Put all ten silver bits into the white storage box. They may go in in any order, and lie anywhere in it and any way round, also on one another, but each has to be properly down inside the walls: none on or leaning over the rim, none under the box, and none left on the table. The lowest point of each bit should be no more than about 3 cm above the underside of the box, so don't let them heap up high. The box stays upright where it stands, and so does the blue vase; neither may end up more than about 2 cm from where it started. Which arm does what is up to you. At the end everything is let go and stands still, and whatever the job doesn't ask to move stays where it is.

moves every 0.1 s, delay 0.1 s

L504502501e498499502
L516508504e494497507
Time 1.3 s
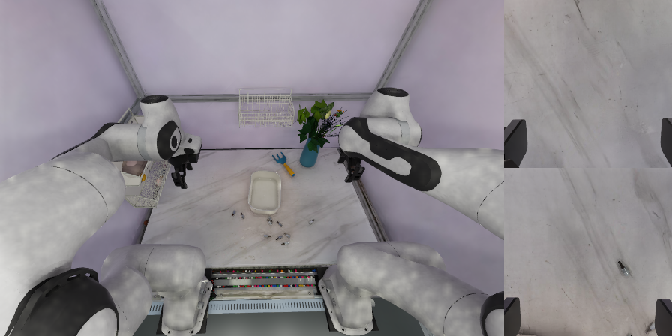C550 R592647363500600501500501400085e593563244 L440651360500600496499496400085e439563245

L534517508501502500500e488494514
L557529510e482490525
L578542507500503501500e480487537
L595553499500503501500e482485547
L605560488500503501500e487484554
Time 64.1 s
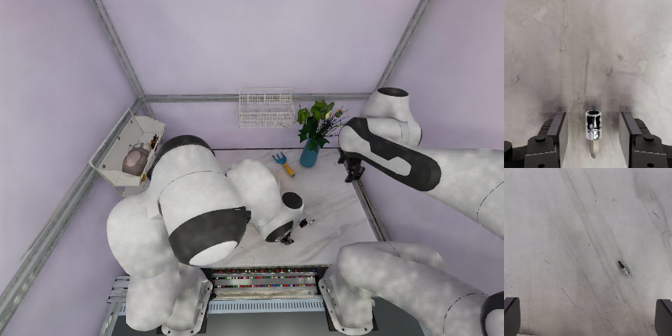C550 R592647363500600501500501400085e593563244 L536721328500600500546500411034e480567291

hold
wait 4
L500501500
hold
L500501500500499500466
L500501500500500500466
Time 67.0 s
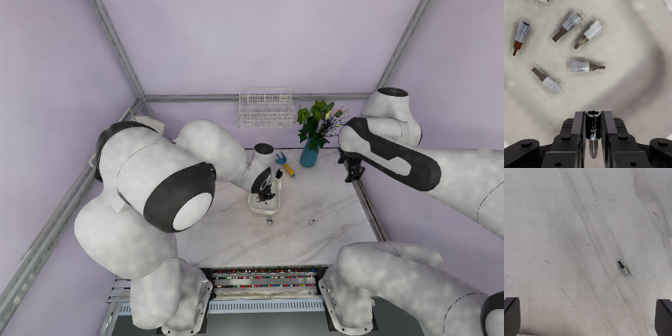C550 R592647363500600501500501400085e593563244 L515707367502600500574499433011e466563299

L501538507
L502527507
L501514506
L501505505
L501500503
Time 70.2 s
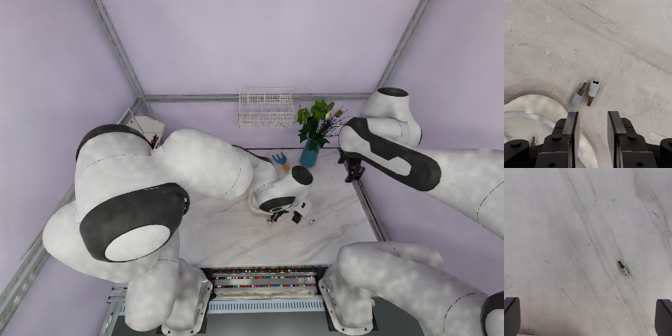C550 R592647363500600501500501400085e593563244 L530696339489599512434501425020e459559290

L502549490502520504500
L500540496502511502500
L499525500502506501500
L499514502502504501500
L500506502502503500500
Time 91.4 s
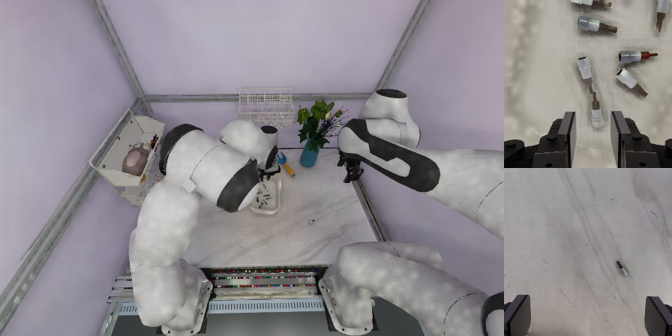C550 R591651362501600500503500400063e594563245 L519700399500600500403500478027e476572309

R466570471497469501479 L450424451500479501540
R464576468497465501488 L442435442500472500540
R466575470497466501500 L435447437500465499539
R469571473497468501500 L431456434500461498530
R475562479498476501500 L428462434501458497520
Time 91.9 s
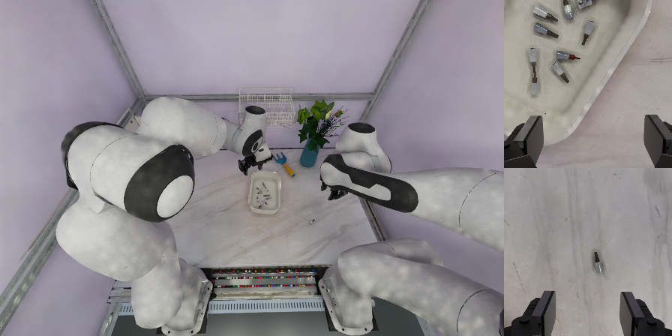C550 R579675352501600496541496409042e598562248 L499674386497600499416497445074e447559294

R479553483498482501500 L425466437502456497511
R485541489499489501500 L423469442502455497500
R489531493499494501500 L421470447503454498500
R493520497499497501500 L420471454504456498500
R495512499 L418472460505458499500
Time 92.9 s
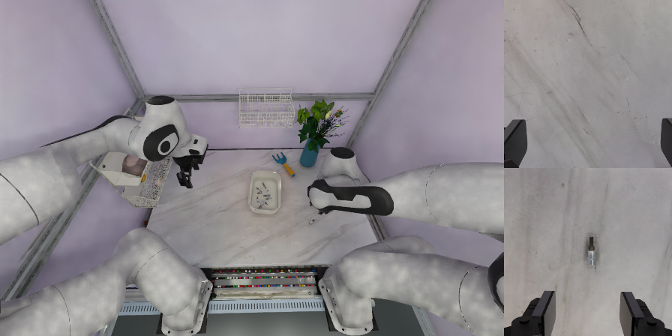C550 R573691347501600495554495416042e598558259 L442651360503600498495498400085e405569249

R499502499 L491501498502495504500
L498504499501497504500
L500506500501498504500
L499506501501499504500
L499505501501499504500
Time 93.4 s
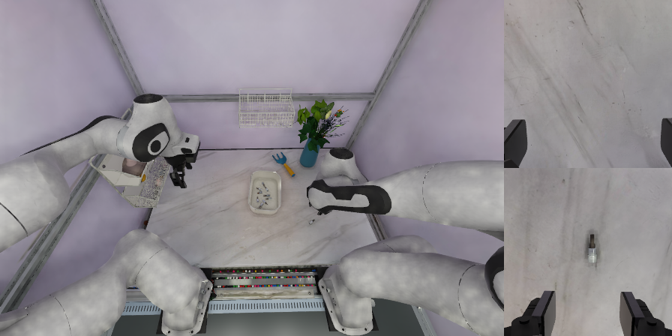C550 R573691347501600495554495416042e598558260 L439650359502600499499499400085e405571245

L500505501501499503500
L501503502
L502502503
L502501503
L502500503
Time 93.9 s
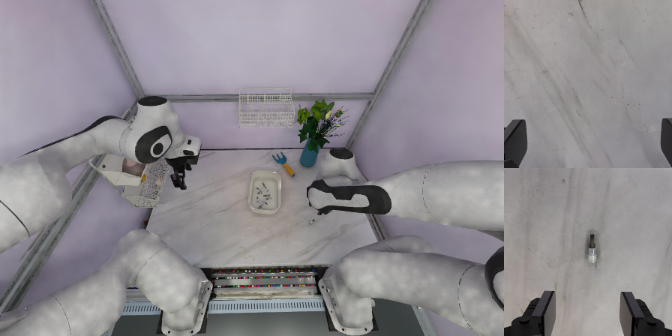C550 R573691347501600495554495416042e598558260 L439651359499600499500499400085e405571245

L501500503
L501500503
L500501502
hold
hold
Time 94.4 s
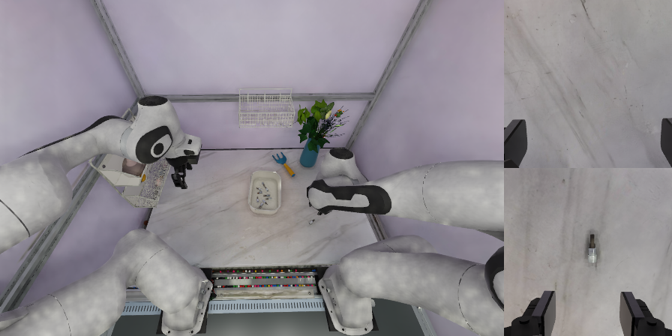C550 R573691347501600495554495416042e598558260 L440651360500600500499500400085e405571246

hold
R501509498500500500492
R503518496500499500492
R503534495500499500495
R504548494499498499500
R504555495498498499500
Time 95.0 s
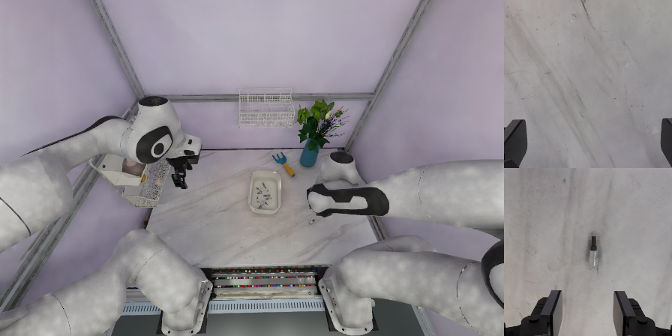C550 R573698347500600497555497417034e595557268 L440651360500600500500500400085e405571246

R504559495497498499500
R504557493497499499500
R504553492497499499500
R504544493497499499500
R504538495497499499500
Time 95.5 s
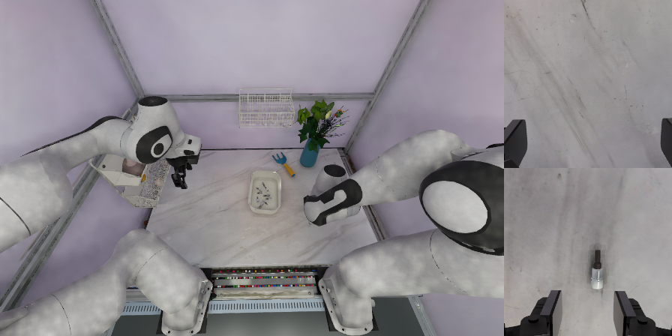C550 R574713346501600496556497417034e590556288 L439651360500600500500500400085e405571246

R503529498
R502523501
R501515503
R500510504
R500507505
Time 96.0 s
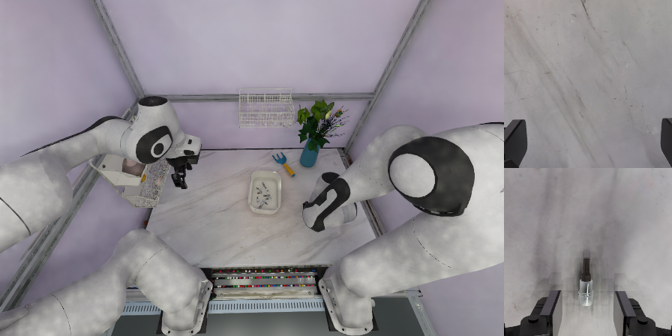C550 R574720344501600495556495417034e586558300 L440651360500600500500500400085e405571246

R500506505
R500505504
R500505504
R500505503
R500504502
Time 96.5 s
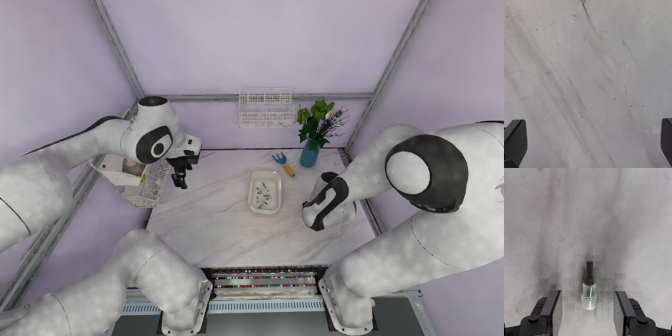C550 R574720345501600495556495417034e586558302 L440651360500600500500500400085e405571246

R500503501
hold
hold
hold
hold
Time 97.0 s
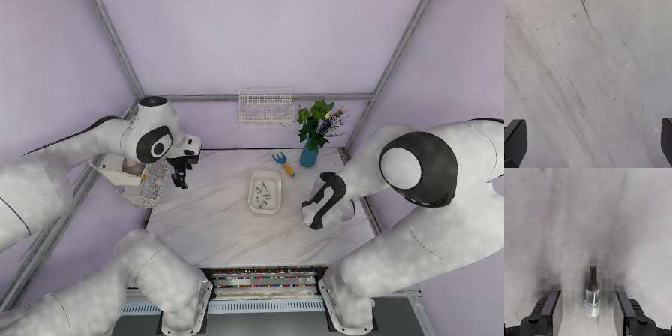C550 R574722346502600494556494418034e585559304 L440651360500600500499500400085e405571246

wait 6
R500498500500500500466
R500498500500500500466
R500498500500500500469
R500498500500500500478
R498485501500500500488
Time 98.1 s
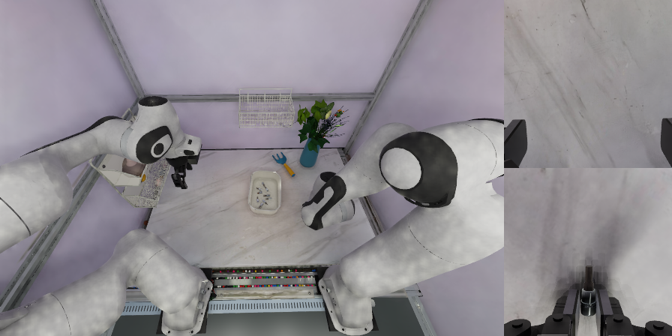C550 R574721346501600494556494418011e586558300 L440651360500600500499500400085e405571246

R496473502500500500489
R486453510500502500489
R477436519501504500489
R464428531502507500490
R455426537502508500490
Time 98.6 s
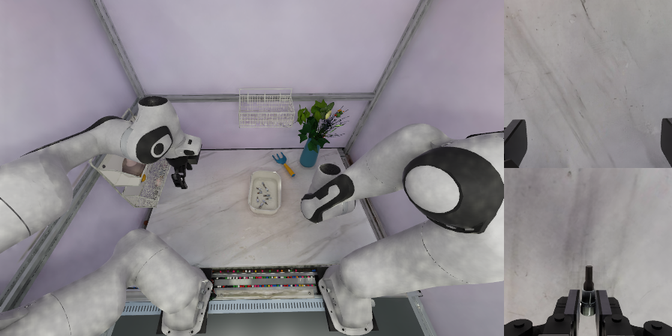C550 R570708352501600495555495417011e589556290 L440651360500600500499500400085e405571246

R447434542502510500490
R443444545500511500490
R440459549499512499490
R437470552498512499490
R436489554498512499490
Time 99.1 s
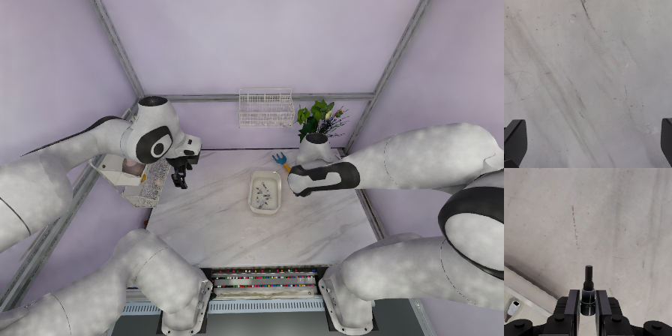C550 R550684369499600502546502411011e589555281 L440651360500600500499500400085e405571246

R436506556497512499490
R443529551496511498490
R451546546495509498490
R464560537496507497490
R472567530498506498490
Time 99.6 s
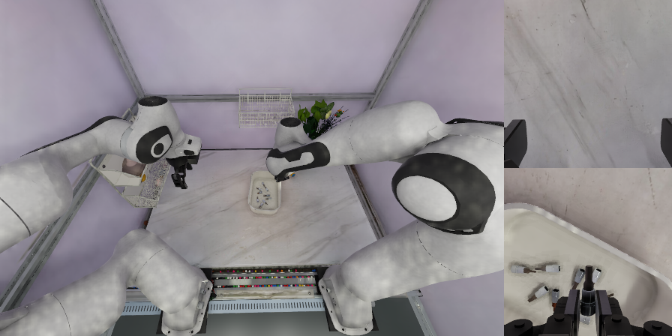C550 R531687385498600501537502407011e581559299 L440651360500600500499500400085e405571246

R481566522499505498490
R486562516499504498490
R490554512499503498490
R493548510
R495541509
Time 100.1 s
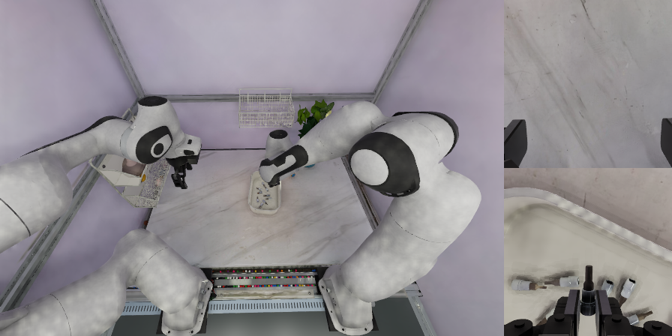C550 R527707389499600499534500406011e574566316 L440651360500600500499500400085e405571246

R496536508
R496530507
R496525506
R496519506
R497514506
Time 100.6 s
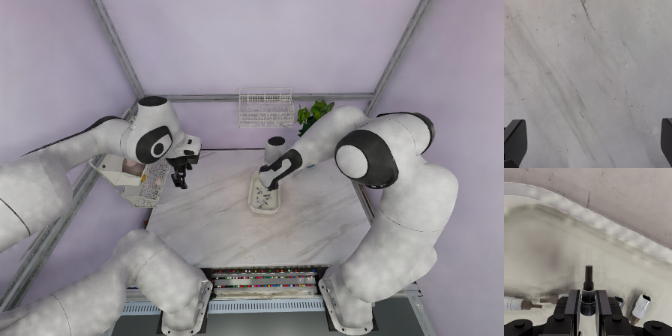C550 R527715390499600499534499406011e572570322 L440651360500600500499500400085e405571246

R497511505
R498510505
R498510505
R498510504
R498509504
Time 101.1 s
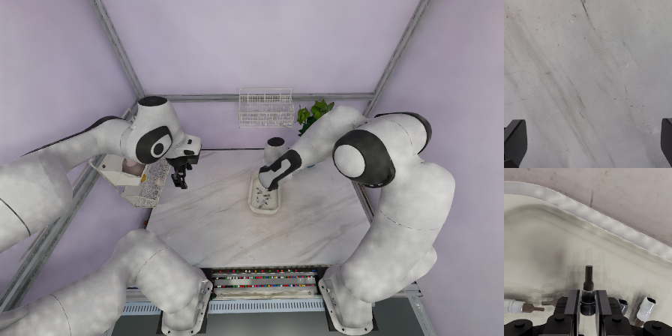C550 R526716390500600500533500406011e571571323 L440651360500600500499500400085e405571246

R498507502
R499504502
hold
hold
hold
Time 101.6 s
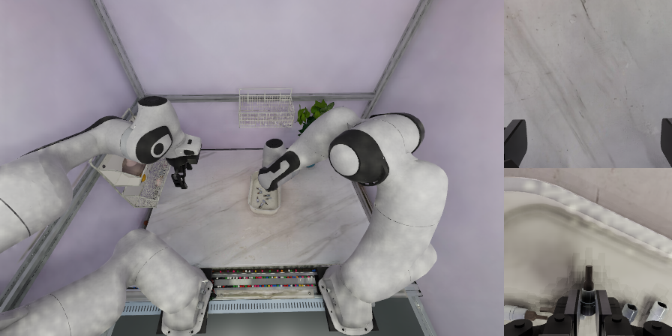C550 R526718391500600500532500405011e570572325 L440651360500600500499500400085e405571246

hold
hold
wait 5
R501499499500500500514
R501499499500500500514
R500487498500500500514
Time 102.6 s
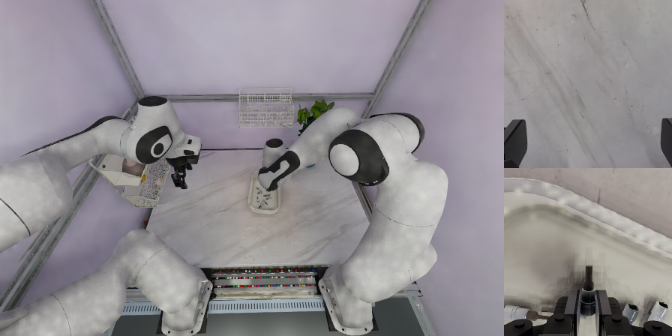C550 R526718391500600500532500405022e571571324 L440651360500600500499500400085e405571246

R500476498500500500505
R499452496
R499431493
R496415486499500500540
R494407481498500501540
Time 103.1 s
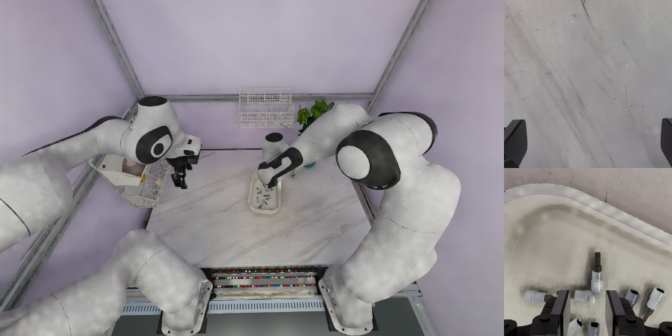C550 R525704393501600502532501405027e573567317 L440651360500600500499500400085e405571246

R492415475498500501540
R491426471497499501540
R491448471497499501540
R492465473497499501532
R495483479496500501523
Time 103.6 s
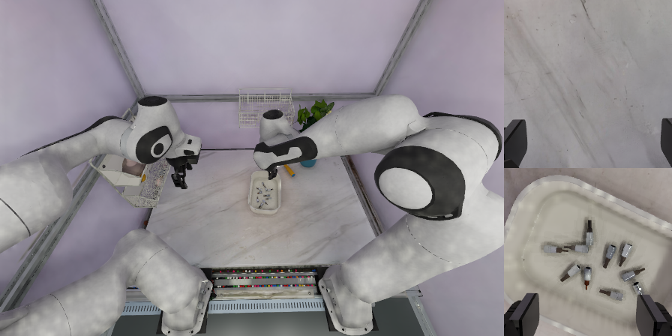C550 R521677387501600504533503406075e579559300 L440651360500600500499500400085e405571246

R498494483496500501514
R500499487496501501506
R500500488496501501500
R499500489496501502500
R499499489497501502500
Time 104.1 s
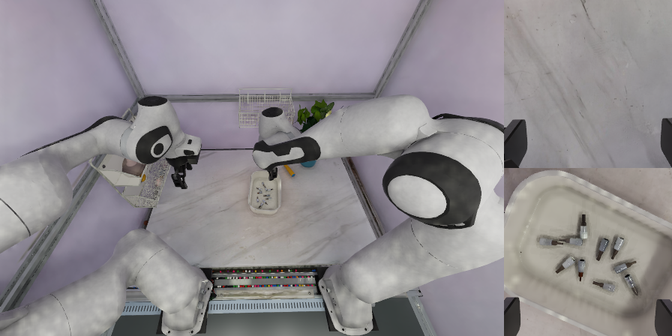C550 R521676386501600502533502406085e580558298 L440651360500600500499500400085e405571246

R499498491
R500498494
R501498497
R502498499
R502499501
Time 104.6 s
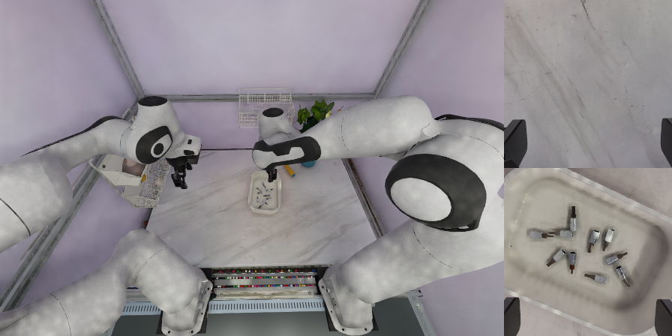C550 R520676383500600500532501405085e580558297 L440651360500600500499500400085e405571246

hold
hold
hold
hold
hold
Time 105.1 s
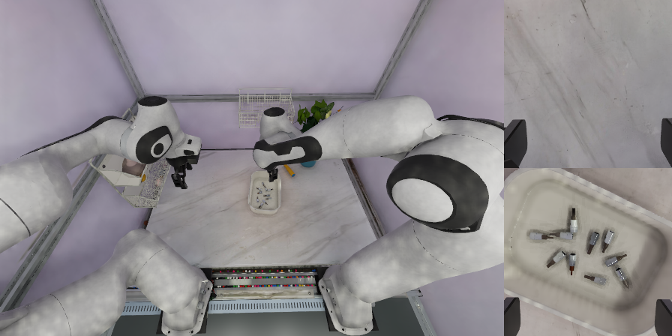C550 R521676384500600500533501405085e580558296 L440651360500600500499500400085e405571246

hold
hold
hold
hold
hold
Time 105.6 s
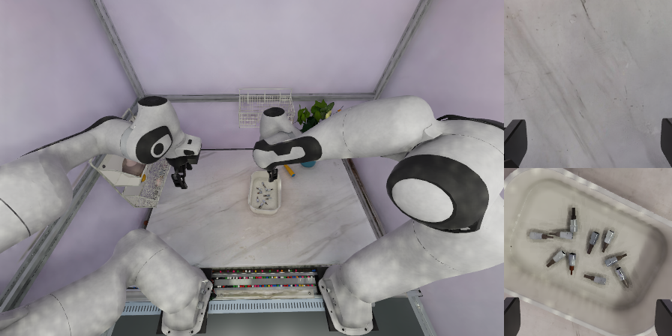C550 R520676384500600500533501405085e580558296 L440651360500600500499500400085e405571246

hold
hold
hold
hold
hold
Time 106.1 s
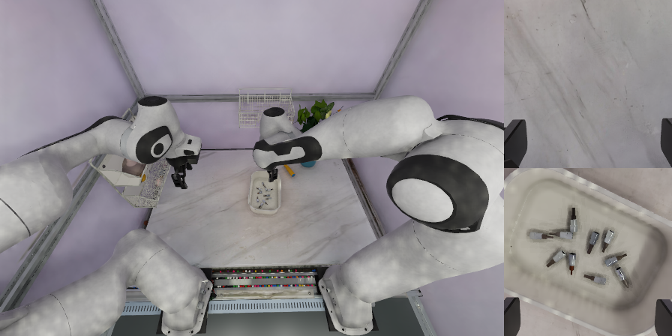C550 R520676384500600500533501405085e580558296 L440651360500600500499500400085e405571246

done
